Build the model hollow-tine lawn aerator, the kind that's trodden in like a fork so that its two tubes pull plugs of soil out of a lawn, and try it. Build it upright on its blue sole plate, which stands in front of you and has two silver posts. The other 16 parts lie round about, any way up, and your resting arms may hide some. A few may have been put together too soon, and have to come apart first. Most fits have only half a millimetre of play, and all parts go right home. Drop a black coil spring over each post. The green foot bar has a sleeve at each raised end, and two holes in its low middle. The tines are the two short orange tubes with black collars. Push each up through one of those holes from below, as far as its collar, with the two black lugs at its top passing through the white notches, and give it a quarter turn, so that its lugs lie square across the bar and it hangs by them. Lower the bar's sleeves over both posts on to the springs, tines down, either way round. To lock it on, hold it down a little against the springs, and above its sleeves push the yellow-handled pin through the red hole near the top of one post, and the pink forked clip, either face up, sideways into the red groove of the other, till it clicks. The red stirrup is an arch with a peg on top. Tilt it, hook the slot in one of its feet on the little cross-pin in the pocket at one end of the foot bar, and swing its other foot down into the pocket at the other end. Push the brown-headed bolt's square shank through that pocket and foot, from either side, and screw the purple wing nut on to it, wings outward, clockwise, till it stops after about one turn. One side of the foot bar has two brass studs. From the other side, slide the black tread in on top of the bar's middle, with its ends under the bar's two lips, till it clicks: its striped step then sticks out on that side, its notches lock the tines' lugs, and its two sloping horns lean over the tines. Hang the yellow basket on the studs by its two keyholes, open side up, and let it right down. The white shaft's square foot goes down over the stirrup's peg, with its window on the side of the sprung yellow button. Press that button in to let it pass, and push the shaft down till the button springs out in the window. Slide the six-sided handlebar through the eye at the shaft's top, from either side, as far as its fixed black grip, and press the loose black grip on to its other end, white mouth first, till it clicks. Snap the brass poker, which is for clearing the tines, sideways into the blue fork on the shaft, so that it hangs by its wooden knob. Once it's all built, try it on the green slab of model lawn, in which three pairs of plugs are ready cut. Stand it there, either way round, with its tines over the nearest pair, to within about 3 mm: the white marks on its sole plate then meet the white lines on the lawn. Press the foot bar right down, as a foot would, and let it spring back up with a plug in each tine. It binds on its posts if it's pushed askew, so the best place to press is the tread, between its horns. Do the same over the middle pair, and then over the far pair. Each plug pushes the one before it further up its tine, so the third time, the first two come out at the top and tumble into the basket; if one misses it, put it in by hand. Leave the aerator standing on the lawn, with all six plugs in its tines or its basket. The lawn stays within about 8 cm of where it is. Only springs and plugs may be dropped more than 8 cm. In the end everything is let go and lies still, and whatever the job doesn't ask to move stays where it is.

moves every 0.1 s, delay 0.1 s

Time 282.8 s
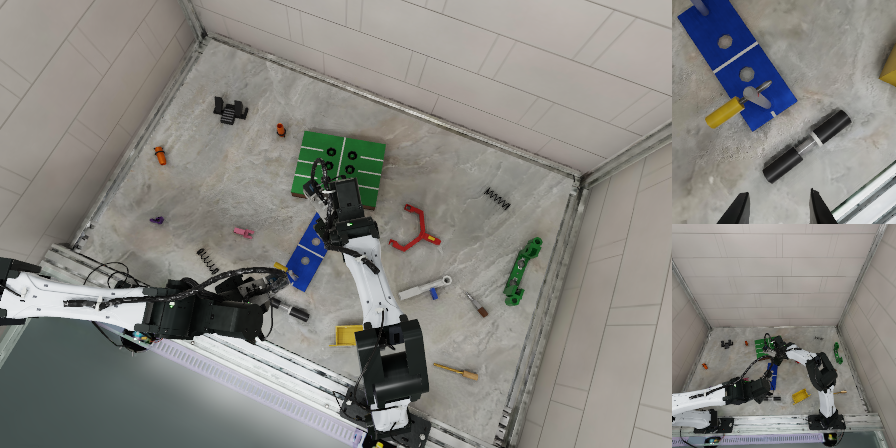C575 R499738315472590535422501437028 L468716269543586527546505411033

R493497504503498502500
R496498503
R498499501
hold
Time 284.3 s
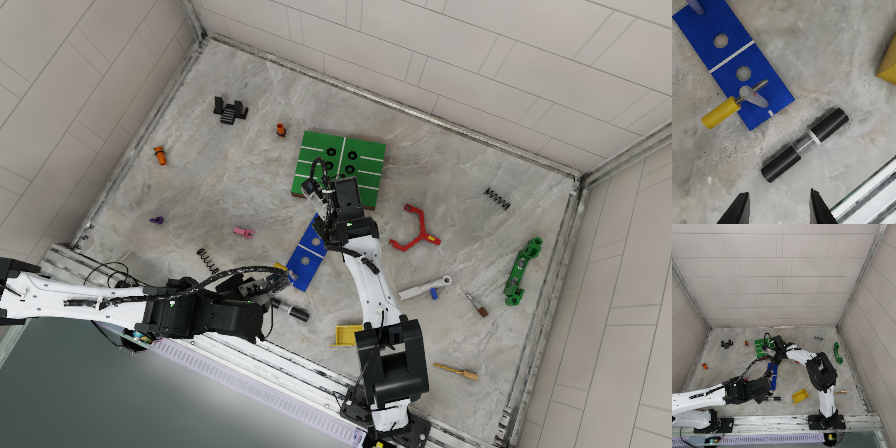C575 R498737316470588536423500436028 L468717269542587523542504409033

R507461490504497506500 L498515497485533508500
R506468495507496509500 L499510501485531503500
R506484494505496510500 L500506499486531499500
R503501492503494511500 L501501496486530494500
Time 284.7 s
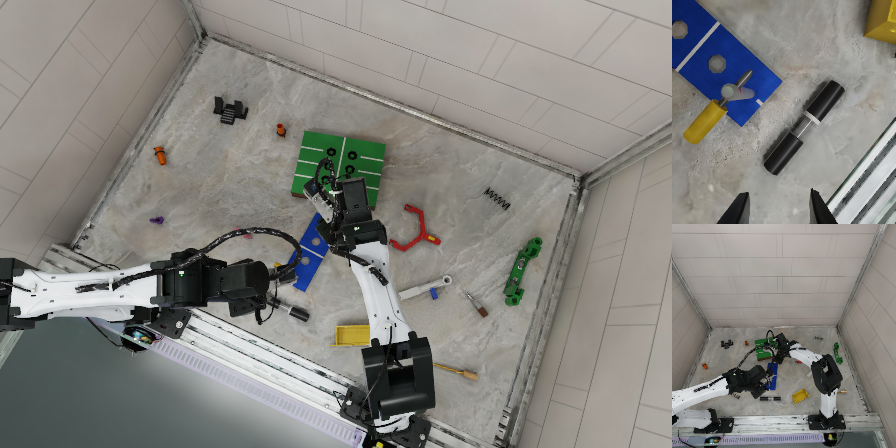C575 R499729313465586537426499433028 L467722272538592502521493402033

R501507493504493513500 L501498495487529491500
R499504494507491515500 L502494496487528488500
R498500496511490517500 L503491496488527485500
R495496494513489518500 L504487498489526482500
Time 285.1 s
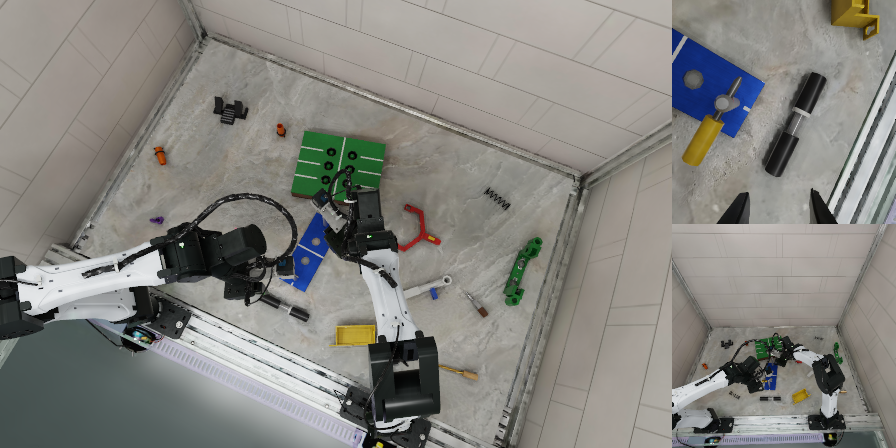C575 R501736309453582534430490429028 L466722275542589482500480402033

R492493492515489519500 L504484499490525479500
R487487491517487519500 L505481501491524475500
R484483491520486520500 L505479502493523472500
R481477488523484521500 L506475505496524466500
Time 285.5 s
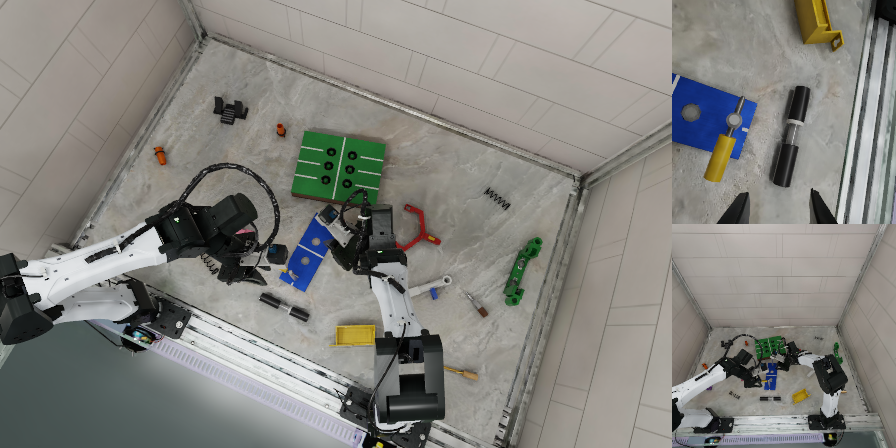C575 R499740303437570534440484422028 L467719279553578467479474406033

R479475484525482522500 L508470507499525460500
R479475477524482521500 L506482520505521457500
R480477472523482520500 L503495531509516456500
R484478472520484517500 L498514523507512465500
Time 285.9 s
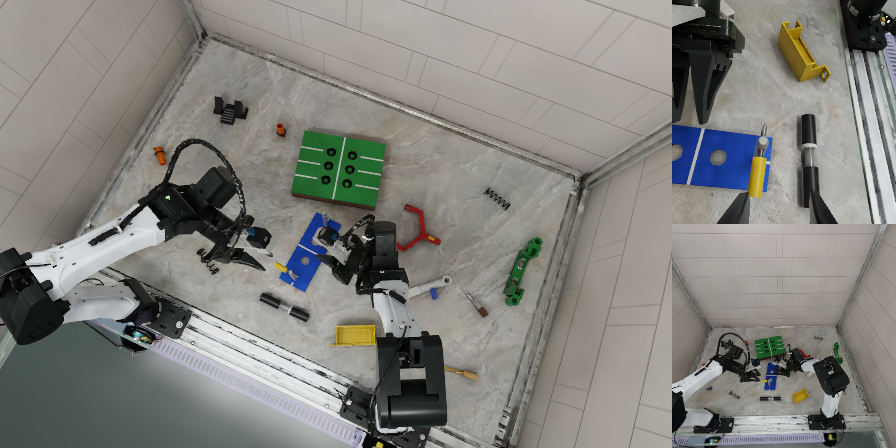C575 R493740295421551533455487412028 L467715287569558458459484410033

R487478474518486515500 L497524512505510473500
R490477478517488513500 L497522499501508481500
R491478478516489512500 L495518494498506487500
R494483480512491509500 L498505496499504490500
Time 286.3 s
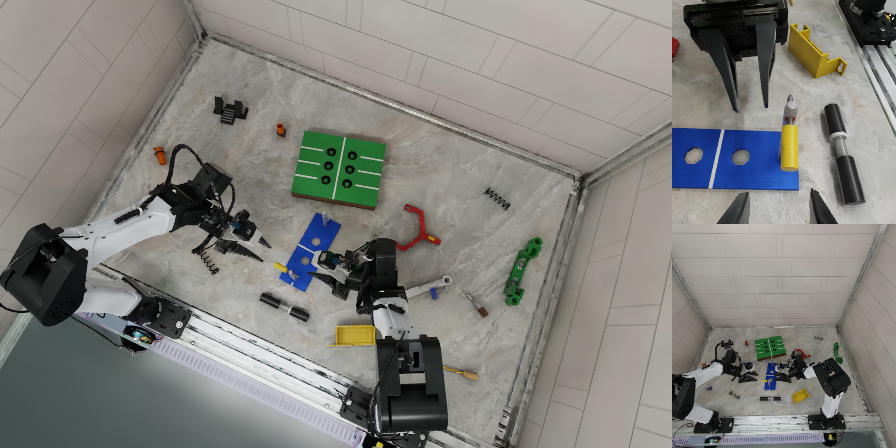C575 R489738286411536527468493405028 L464727292577545455453494412033

R496488482508493507500 L501496496499503492500
R498490489506496505500 L502492496499503493500
R499491494504497504500 L501492495498503494500
R500491498504498503500 L500493494498503495500
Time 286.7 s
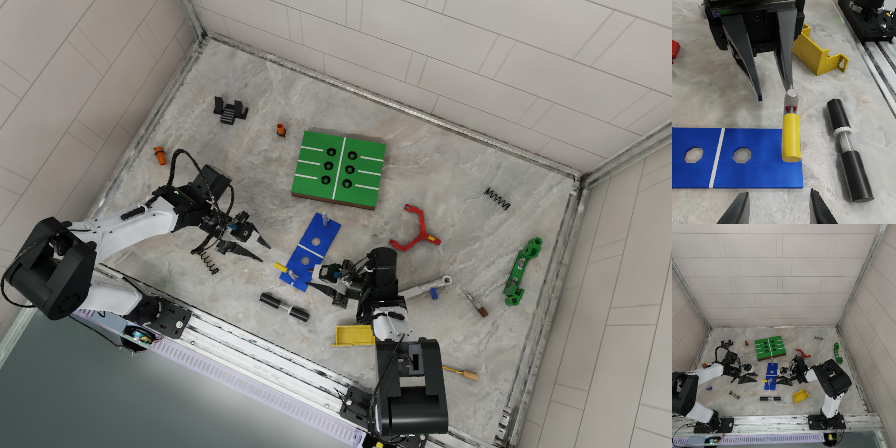C575 R487737281407529524474497403028 L464729293578543455452497412033

R500492500503499502500 L500493494497502496500
R501493500 L500495495497502497500
R501494499 L499496496498501498500
R501495499 L499498498
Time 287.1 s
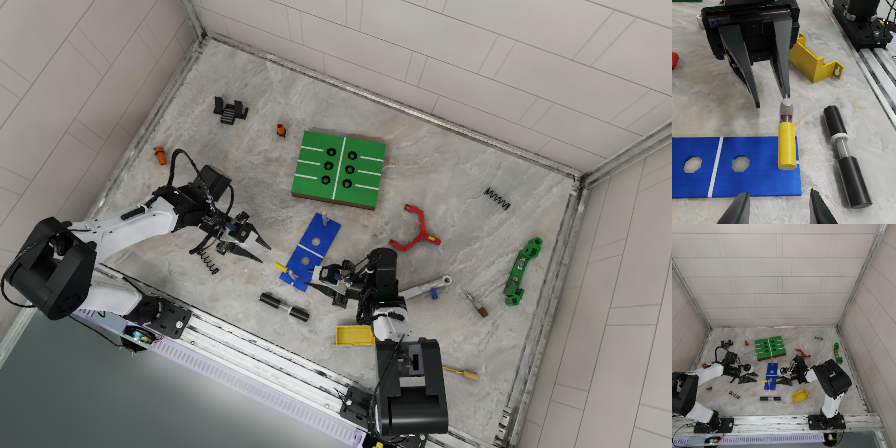C575 R487736281407528524475499403028 L464727292579539453450498413033

R501496499
hold
hold
hold
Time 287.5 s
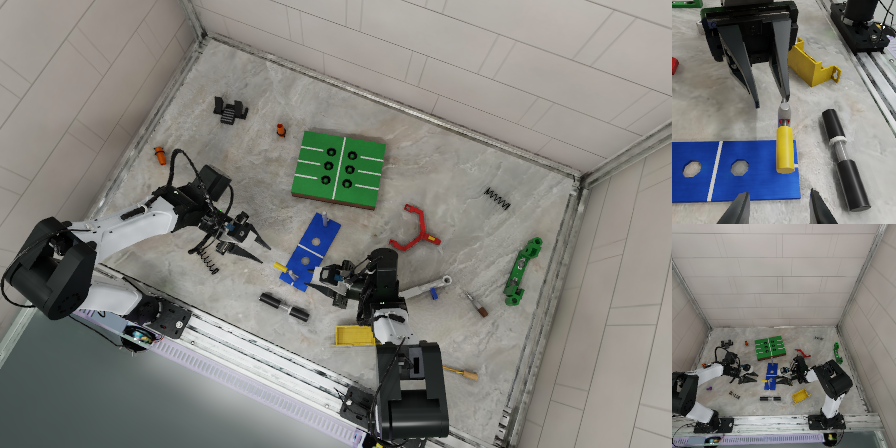C575 R487734280406527523476500403028 L464727292579538453450498414033

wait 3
R497500503 L504502499500499502500
R493500506501501500500 L509503499501498502500
R489501506 L511504498501498503500
R487503507 L514503497503498503500
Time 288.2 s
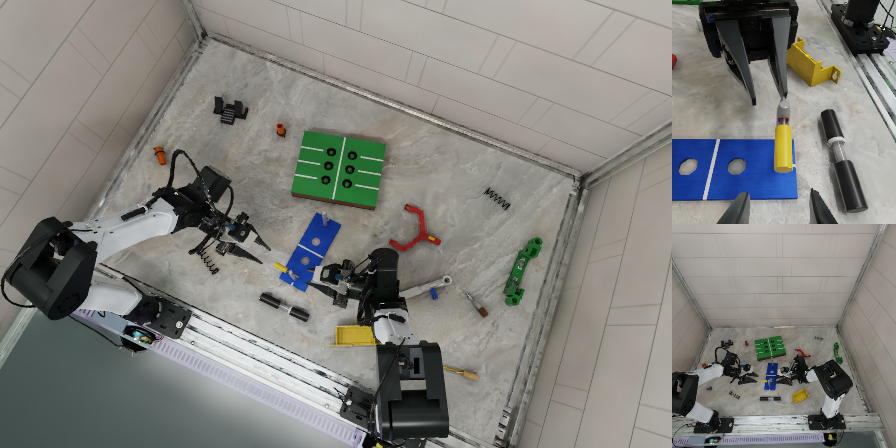C575 R487733281406526524475501403028 L465727291579538453451495413033

R485507505 L515502498504498503500
R485510506 L515503498504497503500
R486513505498502499500 L514502497504498502500
R486514504497502499500 L513502495504499501500
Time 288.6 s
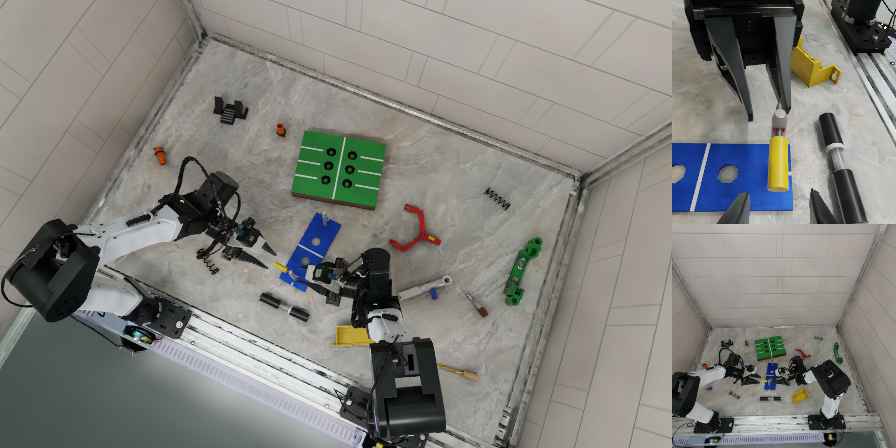C575 R483733282406524523477502403028 L468729288578541452451493413033

R488513504497502499500 L512500497505499500500
R489511505498502498500 L511500499505499500500
R490510505 L511499502505498499500
R490511504498501498500 L511499502505498499500
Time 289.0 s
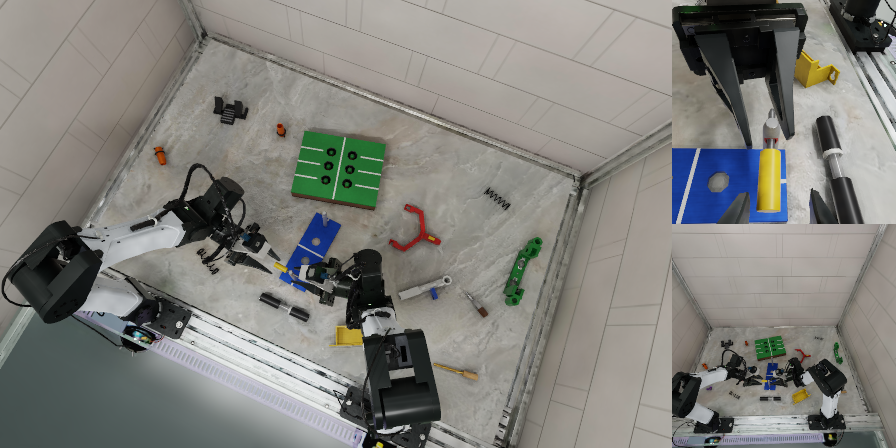C575 R479734282406524522477501403028 L470730286577542452450492414033

R493511504 L509500500504499499500
R496510505 L508501499504499500500
R497508506 L507500501504499500500
R497507506 L506500502504499500500
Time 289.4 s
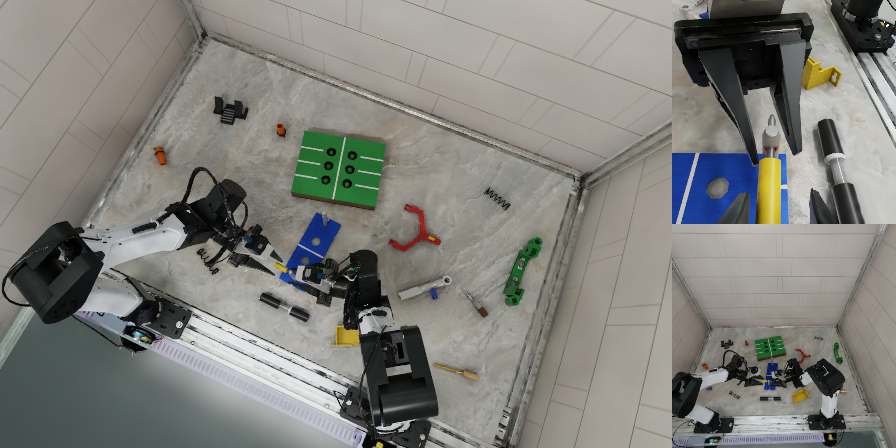C575 R478735281406525522478500402028 L471731285577542452450492413033

R497506506 L506499503504499499500
R497507506 L506499503504499499500
R498505505 L505499503504499499500
R499503504 L505499502503499500500
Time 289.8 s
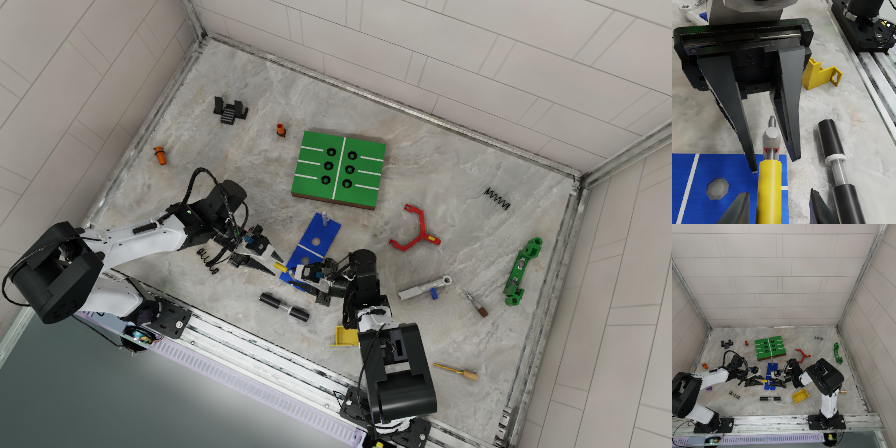C575 R477737282406526522477499403028 L471731285577542453451493413033

R500500502 L504499502
L503499501
L502498502
L501498501
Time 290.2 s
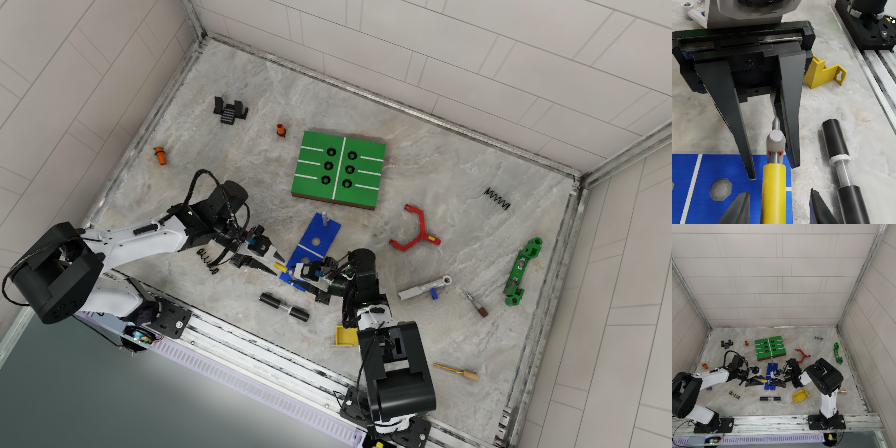C575 R477737283406526523476500403028 L472731285577543454451494413033

L501498501
L500498500
hold
hold
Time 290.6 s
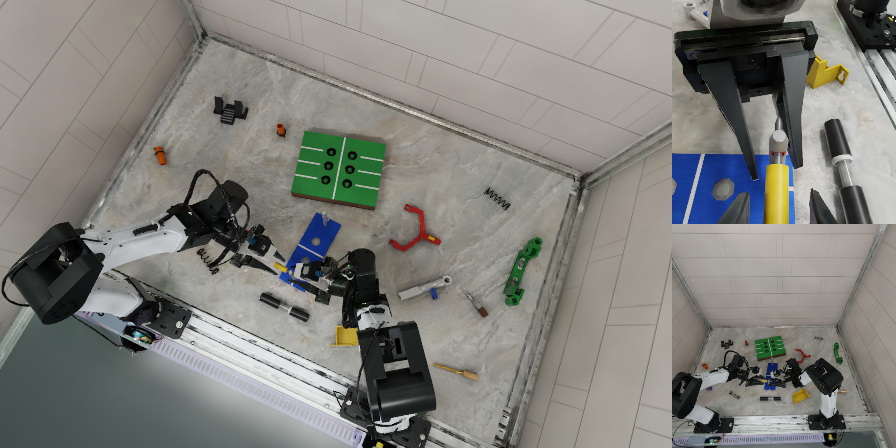C575 R477737283406526523476500403028 L472731286578544454452495413033

hold
hold
R500500500500500500472 L500500500500501500467
R499500500500500500472 L500500500500501500467
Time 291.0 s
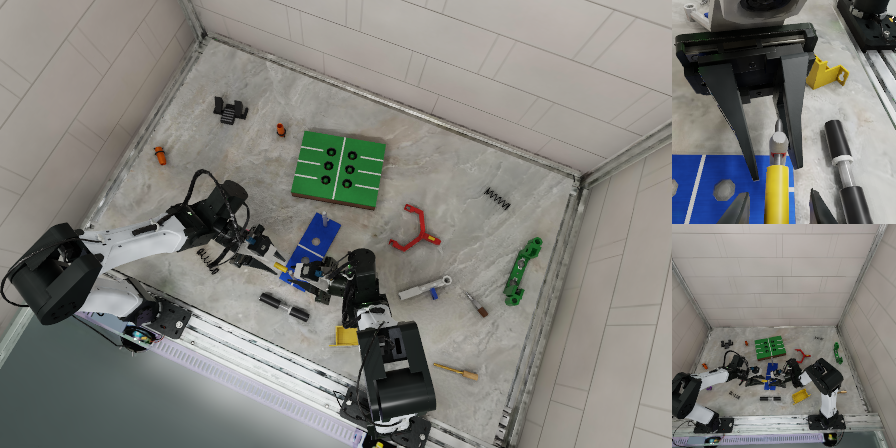C575 R477737283406526523476500403020 L472731286578544454452495413023

R500500500500500500489 L500500500500501500486
R500500500500500500490 L500500500500501500488
R500500500500500500490 L500500500500501500488
L500500500499500500488
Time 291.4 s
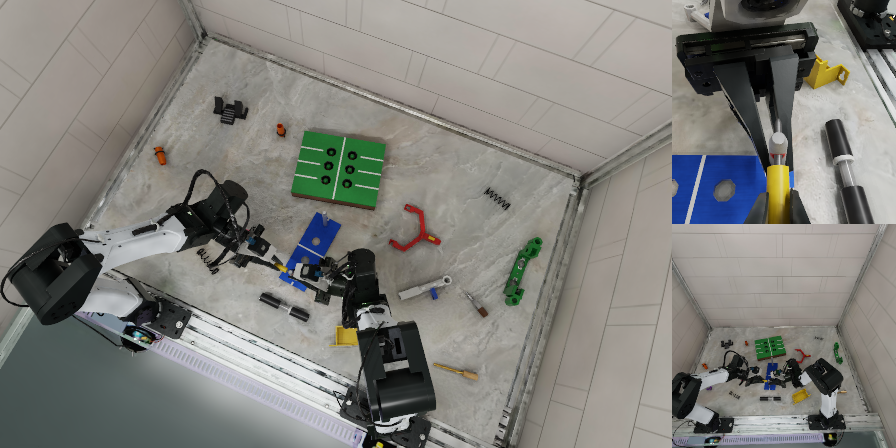C575 R477737282406526523476500403011 L472731286578544455451496413012

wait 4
R501501500 L497501501
R503501500499501500490 L493503502499500501490
R503501500 L491503502
R502501500 L488503502
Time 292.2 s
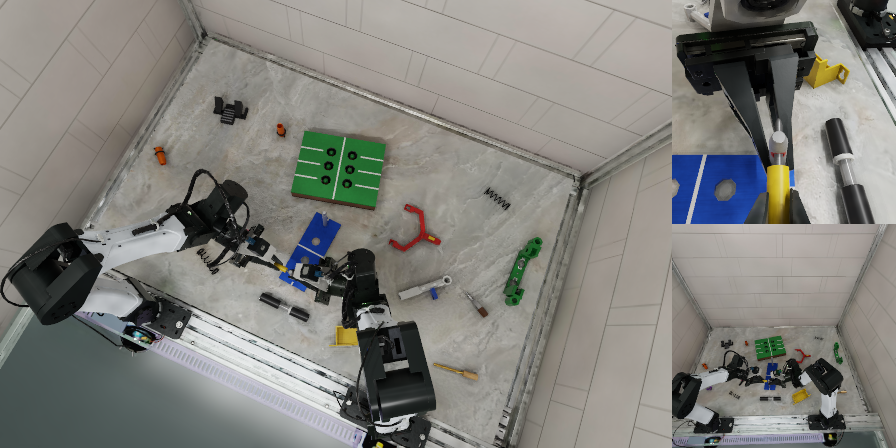C575 R477737282406526523476500403011 L472731286578544455451496413012

R501502499 L488502503
R501501499 L487502502
R500501499 L488501503
R499500499500500500490 L488501502
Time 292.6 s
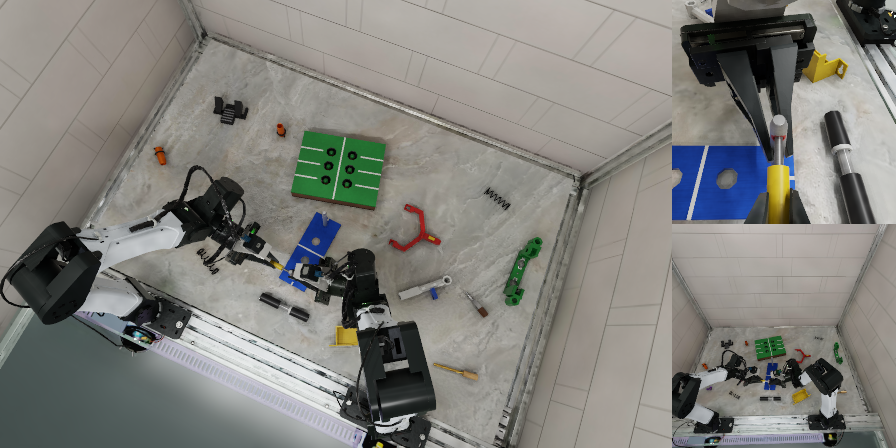C575 R477737282406526523476500403011 L469731287578544455451496413012

L489500502
L489501501
L489500502
L490499502499502499490
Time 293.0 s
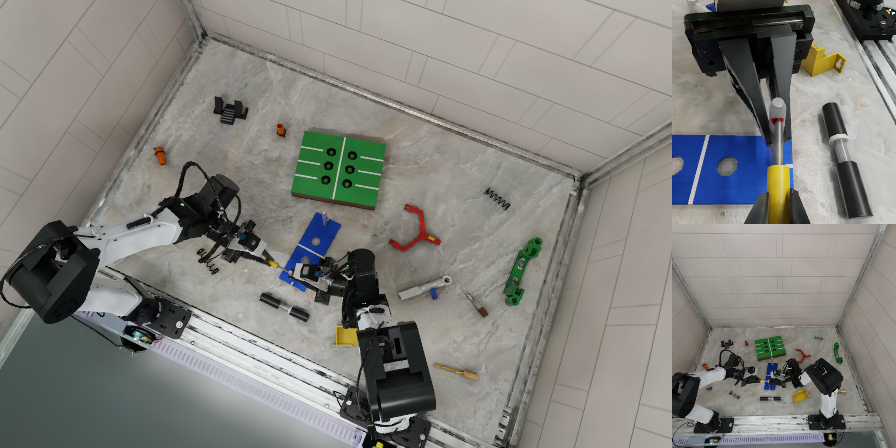C575 R477737282406526523476500403011 L466731289577544454451495413012

L492498504499501499490
L493499505
L495500503
L496501501
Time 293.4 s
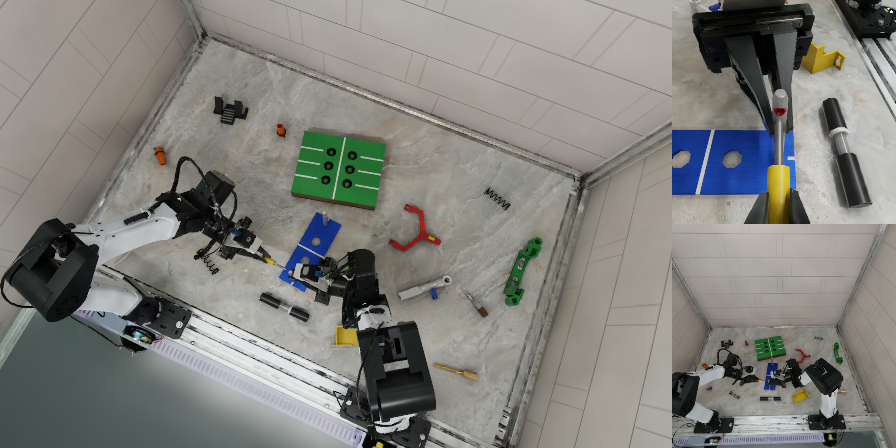C575 R477737282406526523476500403011 L465731290578544454451496413012

L497501499
L498501499
L498501500
hold
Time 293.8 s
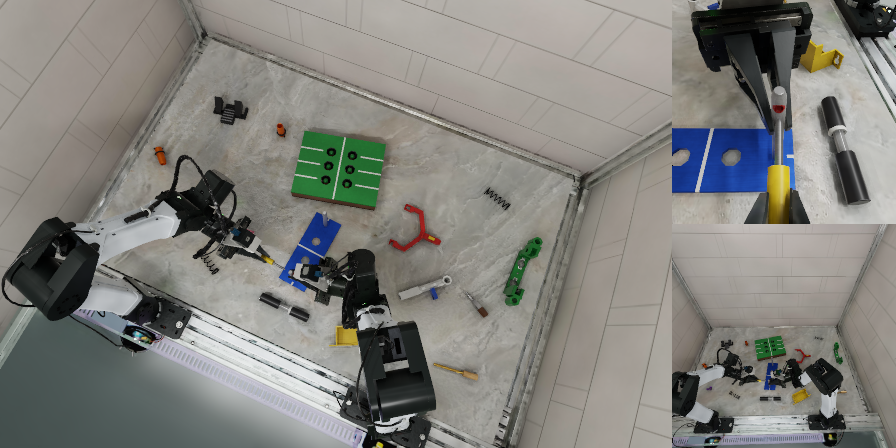C575 R477737282406526523476500403011 L464731290577544454450496413012

hold
hold
hold
hold
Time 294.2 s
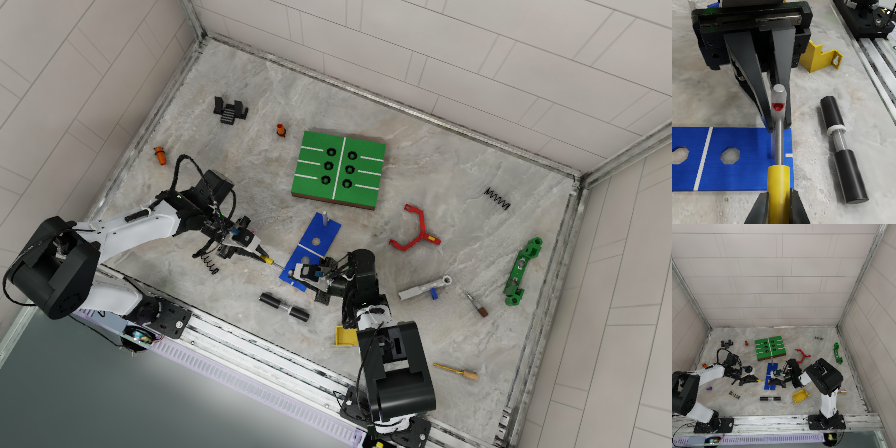C575 R477737282406526523476500403011 L464731290577543454451495413012

hold
R500500500500500500519
R500500500500500500519
R500500500500500500516
hold
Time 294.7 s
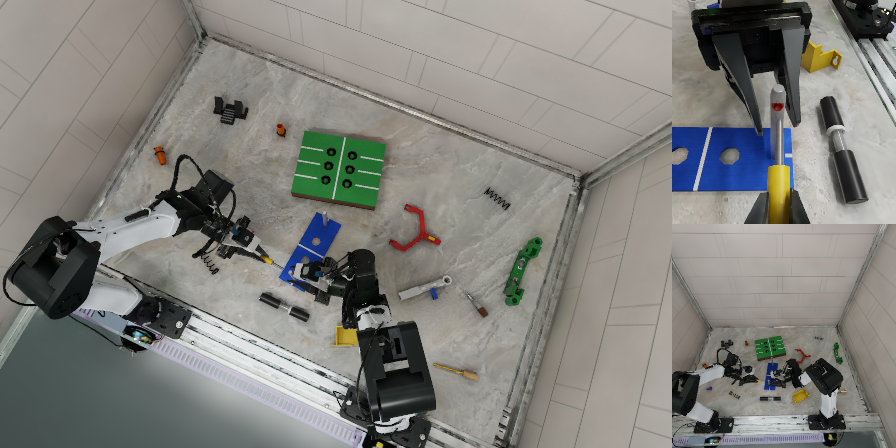C575 R477737282406526523476500403029 L464731290577543454451495413012

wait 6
R506500495499498500500 L500502508502497500490
R512501490498497500500 L501504517503495500490
R517498488498497500500 L500508530504492501490
R520493490 L499511539506490501490
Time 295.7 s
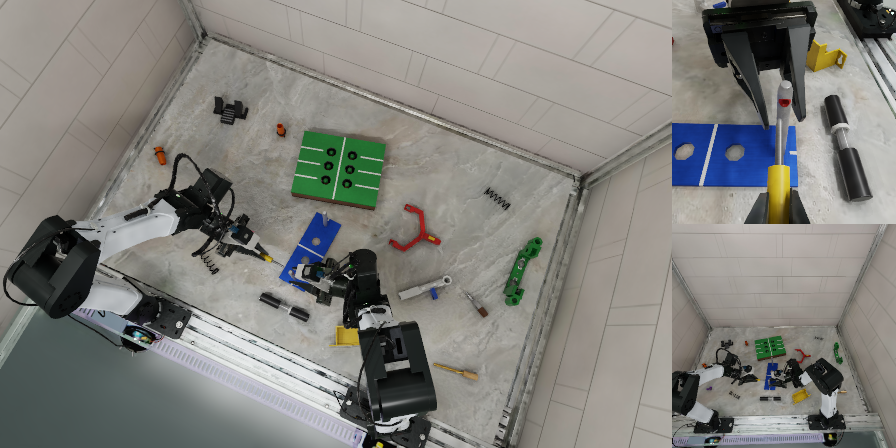C575 R479738282407528523476498403029 L464731293579543456453495412012

R516489494502498501500 L496514552507486502490
R513488497502499502500 L492517561508484503490
R506491497 L488519563507483504490
R503493496 L486520561507483504490
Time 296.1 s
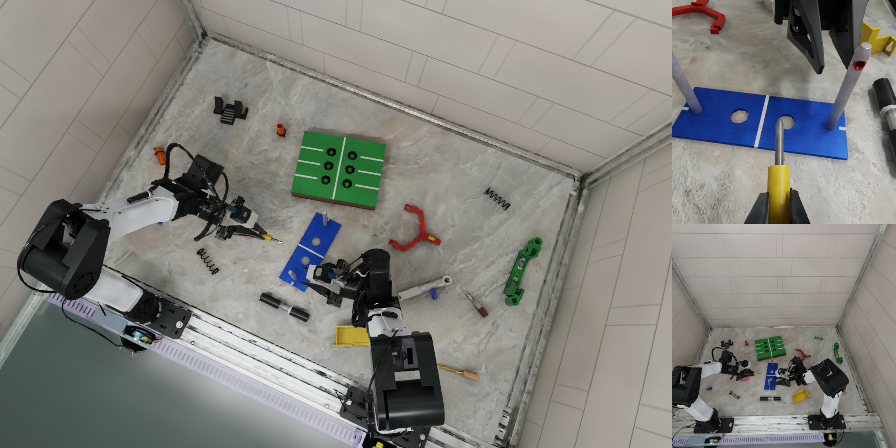C575 R484737282407528525474499403029 L461735308584545468466497406012

R500494495501497502500 L484518554507485504490
R500494495501497501500 L483518551507486504490
R500494496 L482518552508486504490
R500494496 L481519553510486503490
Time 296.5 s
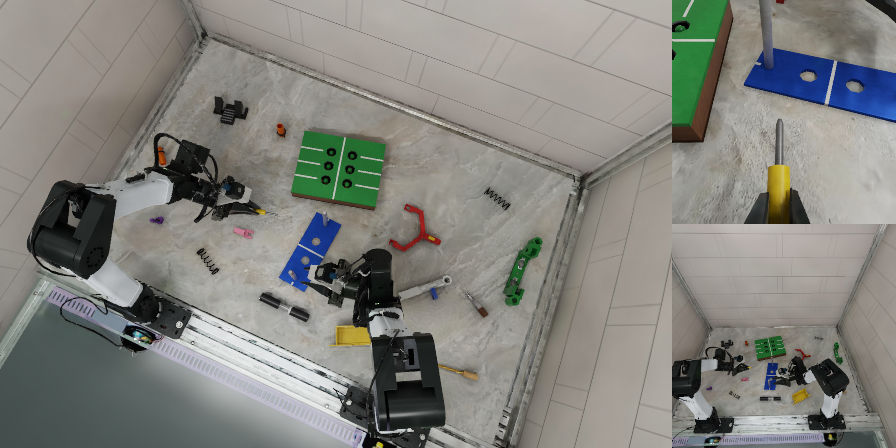C575 R485736281407528524474499403029 L456741324586547483481499402012

R500494497 L485525538507490503490
R500496499 L490530523503493503490
R500498500 L496527510501496503490
L498522504500498503490
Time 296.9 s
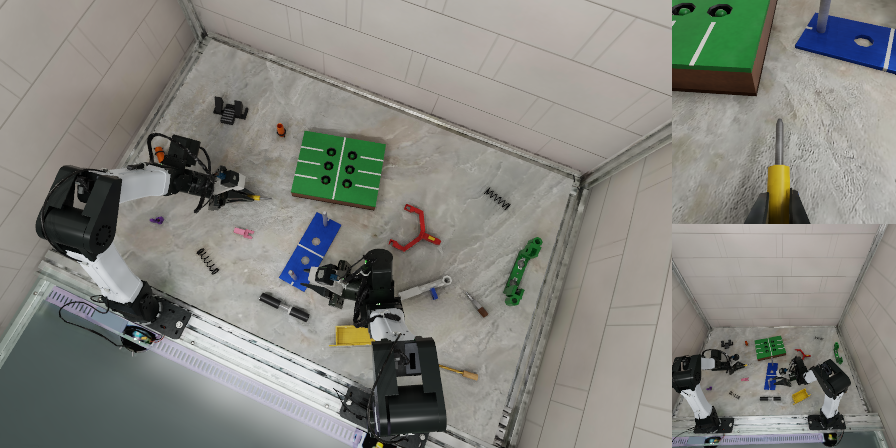C575 R485735280406527523476500403029 L451748333587549493491501400012

L498513503501498503490
R500499502 L498509502501498503490
R500499502 L498507502502498503490
R500499502 L498506502501498503490
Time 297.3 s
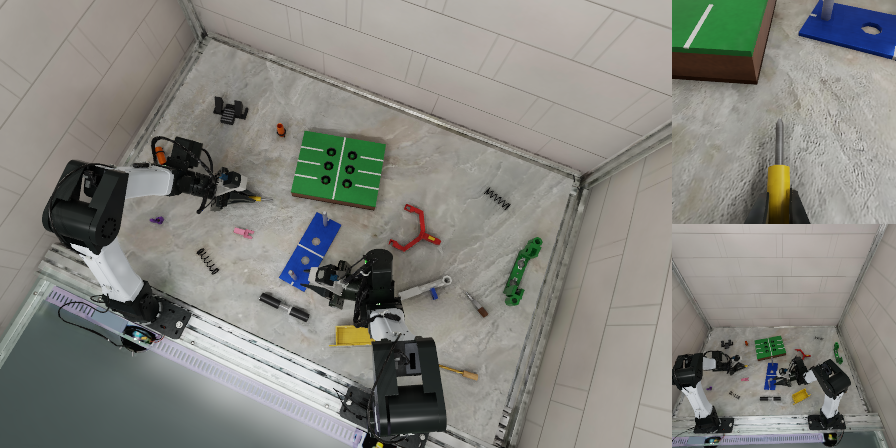C575 R485735280406527522476499403029 L451751334587549493491501400012

R500499502 L498507501501498503490
L498507500500498503490
L498506500
L498504499
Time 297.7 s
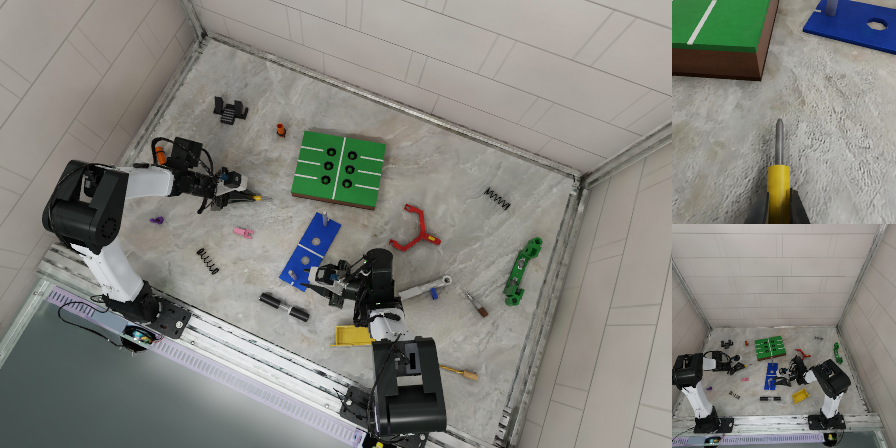C575 R485735280406527523476500403029 L451752334586550494492502400012

L499503499
L500502499
hold
hold
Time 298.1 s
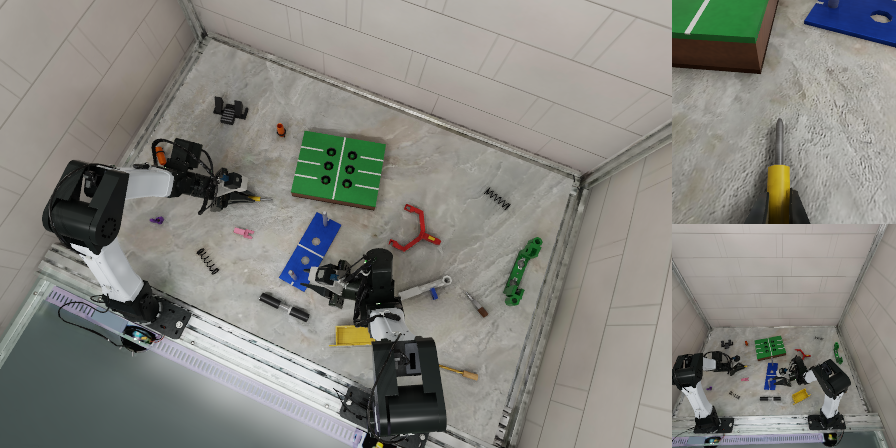C575 R485735280406527523476500403029 L451753334586551495493502400012

hold
L501499500500501500519
L501499500500501500519
L501499500500501500515
hold
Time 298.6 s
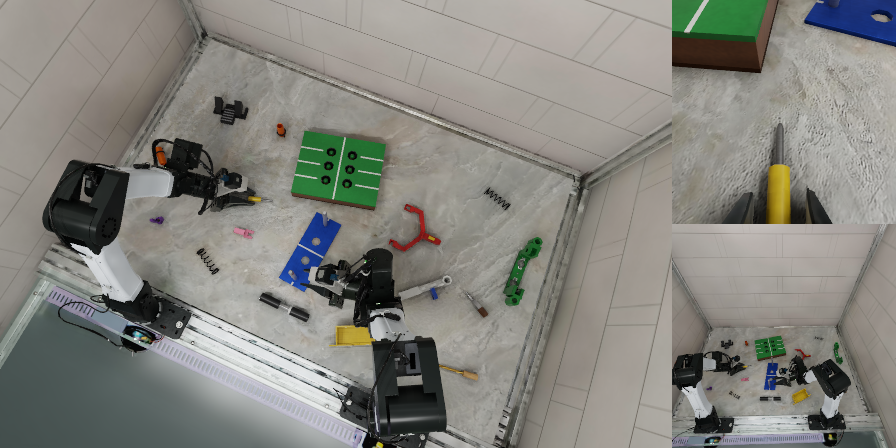C575 R485735280406527523476500403029 L450753334586551495493502400029

hold
hold
hold
hold
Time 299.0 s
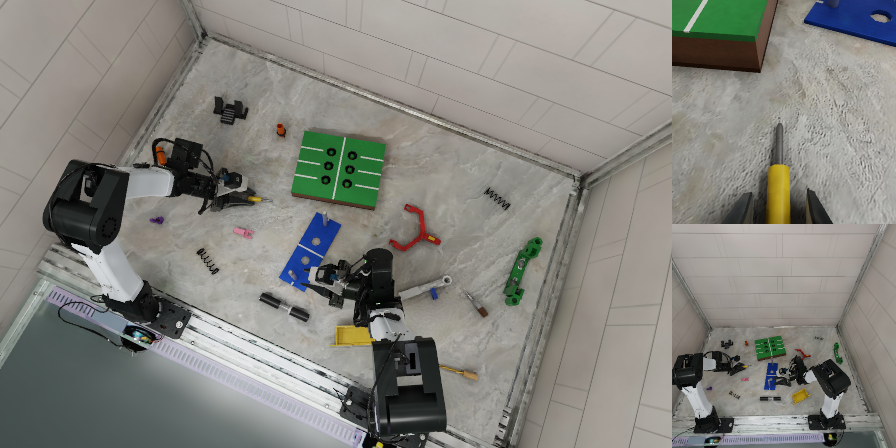C575 R485735280406526523476500403029 L451753334585552495493501400029

hold
hold
R507504506494506497500 L494497495499501500500
R515509512488512494500 L488493491497502500500
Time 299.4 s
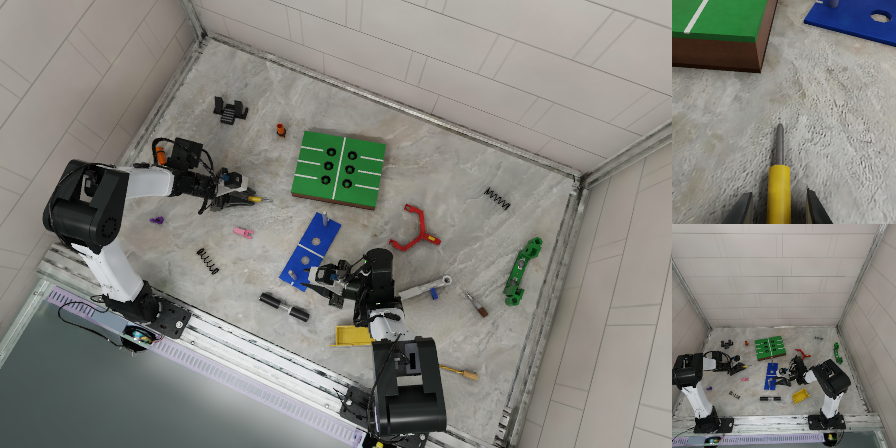C575 R485735280406527523476500403029 L450753334585552494493502400029

R524510519483517491500 L484488492498502500500
R530510521480521489500 L480482495
R541510521476526486500 L480480496497499501500
R551511518472530484500 L481477498495498502500
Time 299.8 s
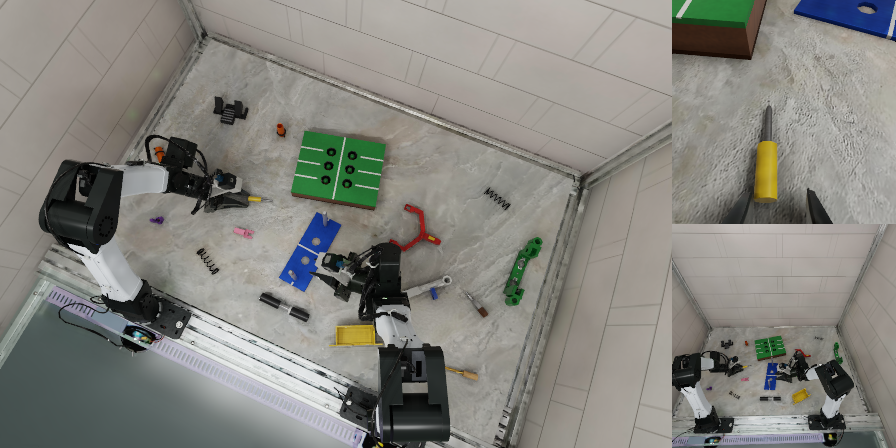C575 R492735288413536534461493408029 L446752333584553492492498400029

R563508513469534483500 L494476491492499506500
R571506506467537482500 L505476483490501509500
R577501492466539482500 L513476472487503514505
R579497480465540482500 L517476465485504517505
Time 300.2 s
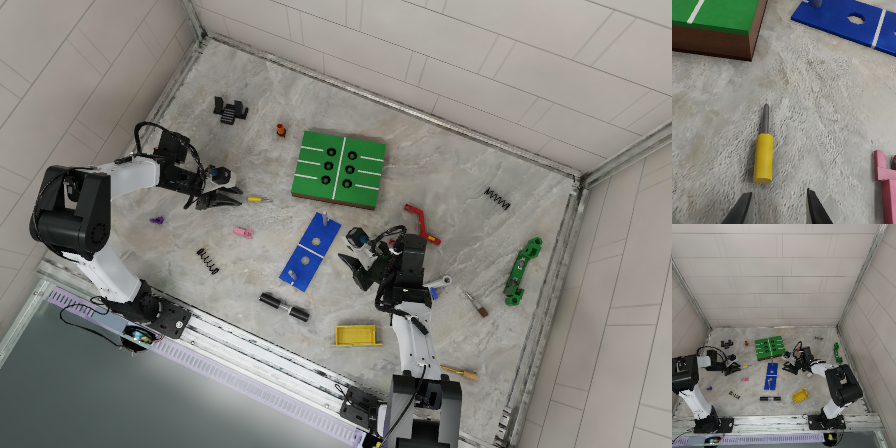C575 R511732296436557551431485429029 L444747332582556488492492401030

R579491465466541482500 L514474456483503522507
R578487454466541483500 L509473449481502526500
R571483444469539484500 L505469442484501532507
R565479439472536486500 L502466438488501536505
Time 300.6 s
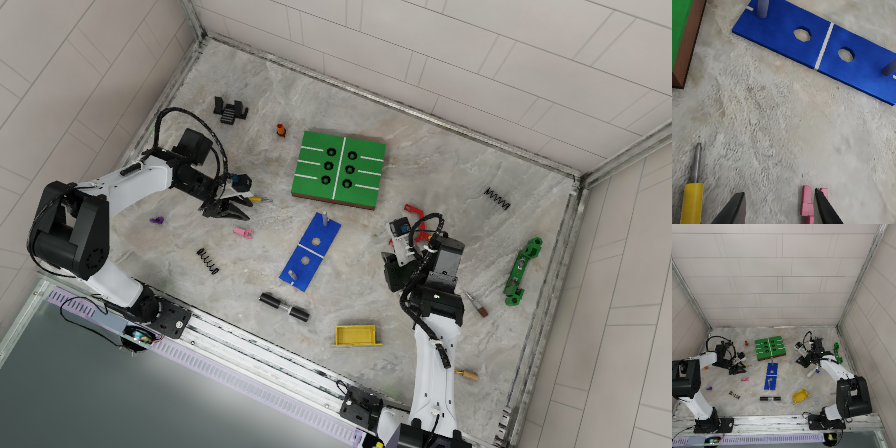C575 R536723292470578555406487467029 L452739319568568474486477404038

R551479441477530488500 L503472436498502539508
R541480446481526490500 L503479438507503540505
R526485459486518493500 L507496439515506535500
R518489470490513496500 L511508443520507530500
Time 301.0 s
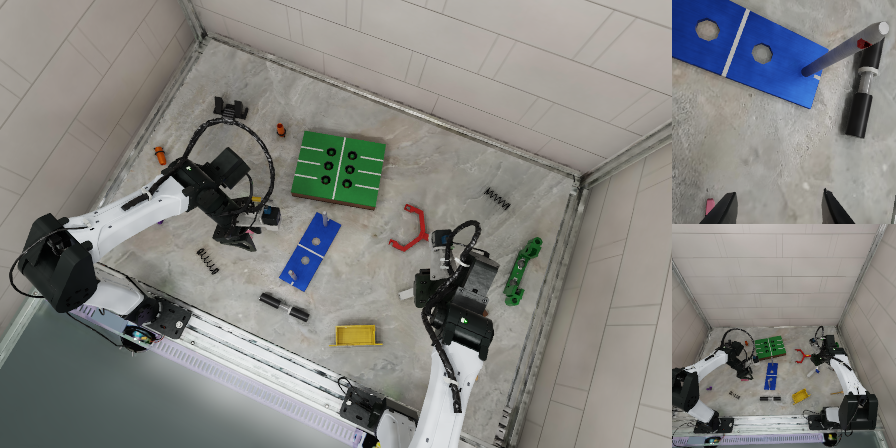C575 R553713279497588548400497498029 L459730298539586467482472406046

R509496481493508498500 L509515453521506522500
R504501487495505499500 L509516464522504516500
R501502491496503500500 L507515477521501511500
R500502493497502500500 L508515484520500507500
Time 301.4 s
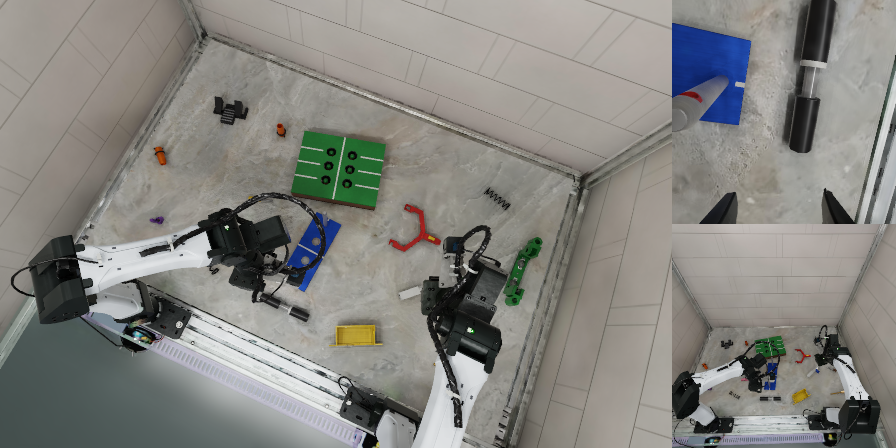C575 R557711274503590544400500506029 L463734277513597479470484406046

R500502494497502500500 L507516485519503505500
R500502495497502500500 L507517484518507503500
R500501495 L501521490514507504500
R500501497 L496524496511506506500
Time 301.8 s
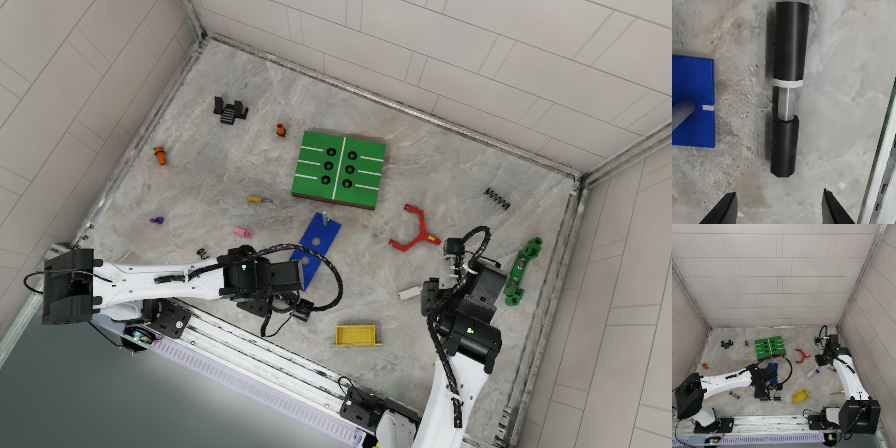C575 R557711273503590542400500507029 L466738268506600493461496408046

L494518503507502505500
L496511506506500503500
L498504506504499500500
L498502505504499500500
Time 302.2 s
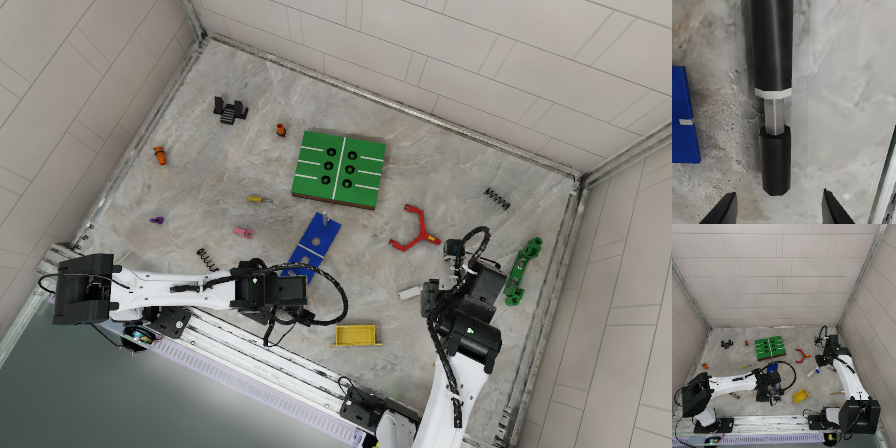C575 R557711272504591541400500508029 L465743268501600498457499410046

L498502504503499500500
L498502504503499500500
L498502503
L498501502
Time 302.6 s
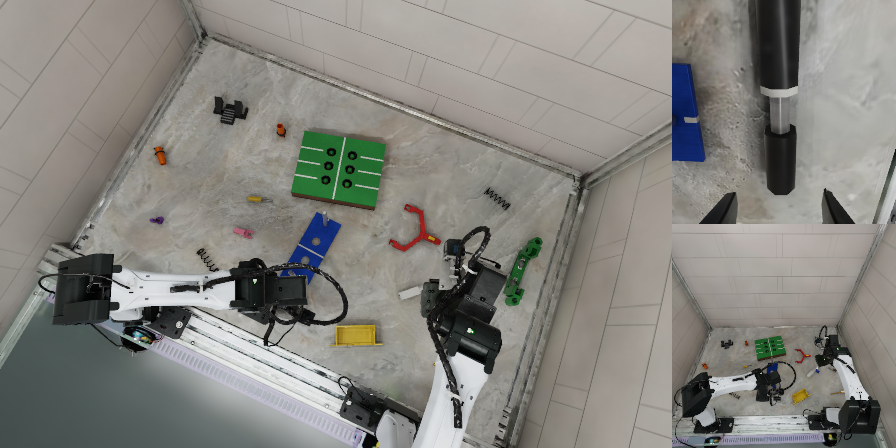C575 R557711272504591541400500508029 L465743268501600500457500410046

hold
hold
hold
hold
